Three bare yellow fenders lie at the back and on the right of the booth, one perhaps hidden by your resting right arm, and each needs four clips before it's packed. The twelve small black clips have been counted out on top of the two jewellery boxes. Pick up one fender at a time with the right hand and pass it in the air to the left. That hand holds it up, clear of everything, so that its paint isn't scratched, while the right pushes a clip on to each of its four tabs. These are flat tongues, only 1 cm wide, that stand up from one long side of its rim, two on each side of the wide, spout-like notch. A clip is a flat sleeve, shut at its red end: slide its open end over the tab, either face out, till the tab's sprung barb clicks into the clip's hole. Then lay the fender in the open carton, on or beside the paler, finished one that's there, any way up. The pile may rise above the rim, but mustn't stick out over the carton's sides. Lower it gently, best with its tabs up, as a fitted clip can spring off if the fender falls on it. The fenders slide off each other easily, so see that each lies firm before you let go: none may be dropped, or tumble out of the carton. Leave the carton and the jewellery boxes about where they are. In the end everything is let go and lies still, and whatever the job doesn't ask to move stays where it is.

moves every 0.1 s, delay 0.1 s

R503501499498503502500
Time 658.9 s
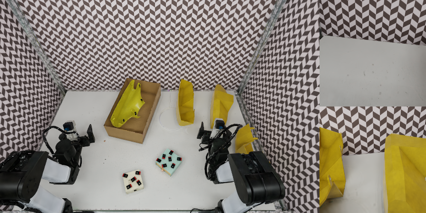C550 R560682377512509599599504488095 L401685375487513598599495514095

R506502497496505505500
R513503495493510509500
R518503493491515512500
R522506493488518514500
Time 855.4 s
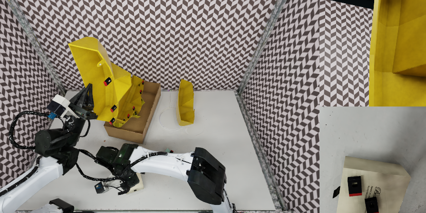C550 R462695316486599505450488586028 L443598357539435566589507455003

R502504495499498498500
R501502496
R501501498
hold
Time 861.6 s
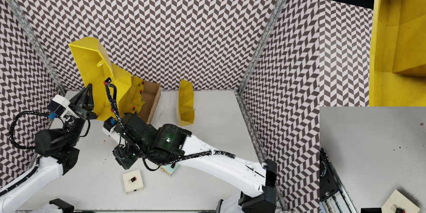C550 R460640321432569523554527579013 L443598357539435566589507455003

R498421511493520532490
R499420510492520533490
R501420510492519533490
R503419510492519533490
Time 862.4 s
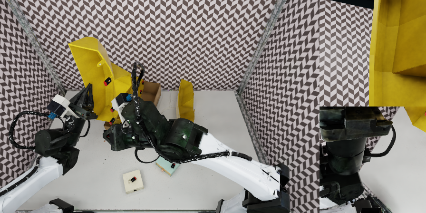C550 R456615324416544533555568549013 L443598357539435566589507455003

R509430509495513528490
R509431509493513529490
R510424509491514532490
R510419509490513534490
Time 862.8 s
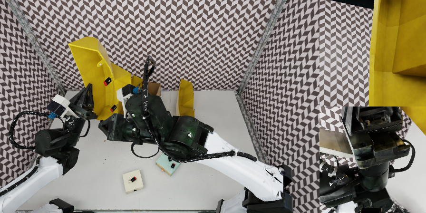C550 R455605325413533537546581536013 L443598357539435566589507455003

R510420510490513535490
R509424510489512534490
R508429510488511534490
R508428510488511534490
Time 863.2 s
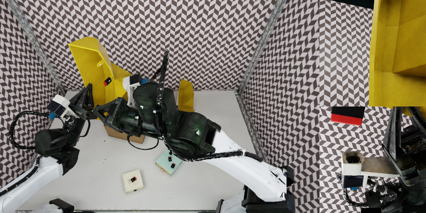C550 R455591327410517541527594520013 L443598357539435566589507455003

R509427509488510534490
R509430517490510531490
R508435524492509528490
R509449520495508522490
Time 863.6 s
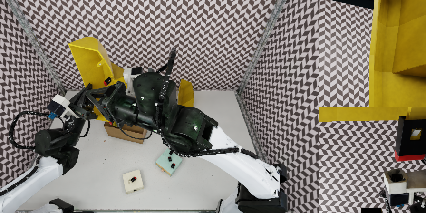C550 R452578331411503546506600506013 L443598357539435566589507455003

R512462513498506516490
R514469503501504512490
R516467500503504511490
R516468500503504511490
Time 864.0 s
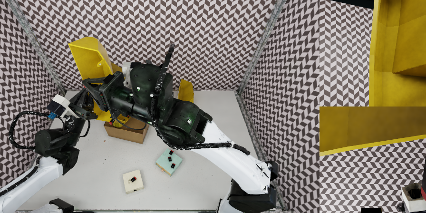C550 R451576334412501548502600502013 L443598357539435566589507455003

R516468500504504510490
R515470500504504509490
R514475499503503507490
R510484499502502505490
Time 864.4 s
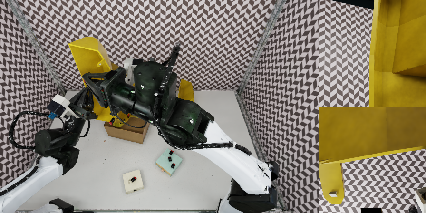C550 R453570334414493550495600504013 L443598357539435566589507455003

R507493498
R503498499
R500503499
R497507500
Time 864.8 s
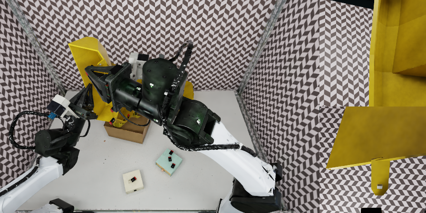C550 R456566334415489551491599506013 L443598357539435566589507455003

R496507501
R497507501
R498505500
R497505500
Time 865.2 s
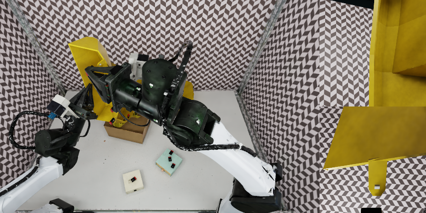C550 R455567334415490551492600505013 L443598357539435566589507455003

R498503500
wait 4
R501501503
R502501505500501499490
R504501509500502499490
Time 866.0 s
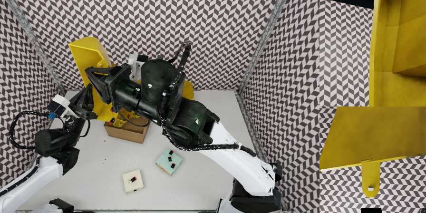C550 R455568335415491552492600505013 L443598357539435566589507455003

R505500511500503500490
R509500515500504500490
R511499518500505500490
R511499518500505500490
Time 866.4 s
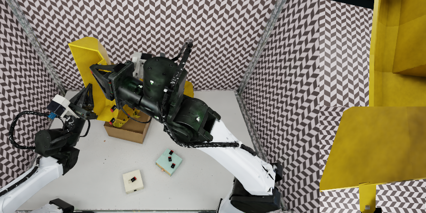C550 R458568339417491555493600505013 L443598357539436566589508455003

R508499513500504500490 L499499499
R504499506 L499498498
R501499501 L500497497
R501499501500500500490 L500497497
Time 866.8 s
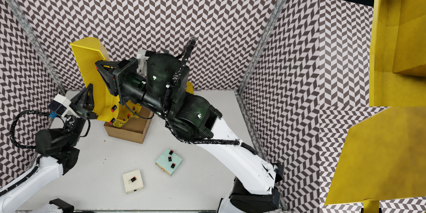C550 R459568341418491557493600505013 L443598357539436567589508455003

R500499500 L500497497
L499498498
R500499499 L499498498
R498499496500499500490 L499497498
R497499494 L499498498
R496499493500498500490 L499498498
R495499491 L499498498
R494500490500497500490
R494501491
R495502493 L501502501
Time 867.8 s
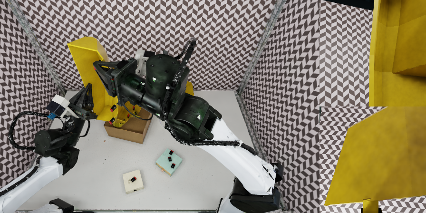C550 R458567340418490556492599506013 L443597356538434565589507455003

R496503495 L501502502
R496504496 L501503502
R497503496 L501503502
R497503497 L501503502
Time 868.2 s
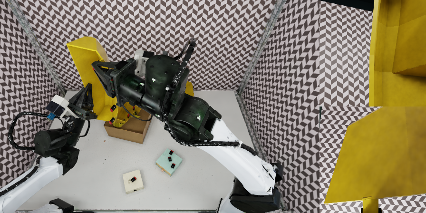C550 R458567339418490556492599506013 L443597356538434565589507455003

R497503497 L501503502
R497503497 L501503502
R497503497 L501502502
R497503497 L501503502
R498503498 L501503502
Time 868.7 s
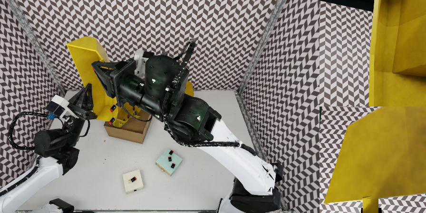C550 R458567339418490556492599506013 L443597356539434565589508455003

R498503498 L501503502
R498504498 L501503503
R498503498 L501503503
R498503498 L501503502
R498503498 L501503502
R498503499 L501503502
R498503499 L501503502
R498503499 L501503502
R498503499 L500503503
R497503499500499499522 L500502503
R498503499500499499522 L500502502
R498502499500499499517 L501502502
R503495507501503502500 L499497498
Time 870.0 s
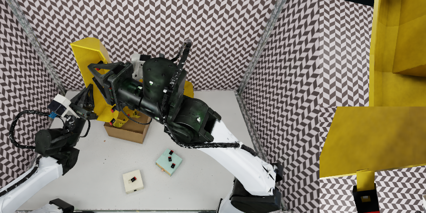C550 R456571336414495551496600503034 L444599358540438567589507454003

R506491510502505504500 L498494496503499499497
R506490509502504504500 L497494496503499499497
R515492504502505504500 L497494496503499499497
R525495498502505504500 L497494496503499498497
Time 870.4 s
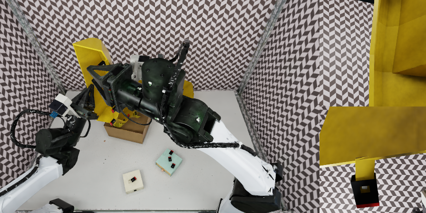C550 R456570337415494552495600504034 L444599358540438567589508455003

R533506501500503501500 L498494496
R540507506501502501500 L498496497
R541509511501501501500 L498498499
R527505504 L500499499
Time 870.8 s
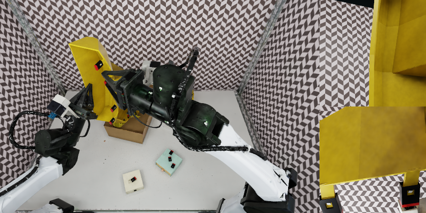C550 R466578341418498557499600502034 L443597357538435566589508456003

R520510503500496500500 L500503503498500501497
R519514505500494499500 L500506506495500502497
R524522508499494498500 L500508508494500502497
R520512503500495499500 L501508507494500502497
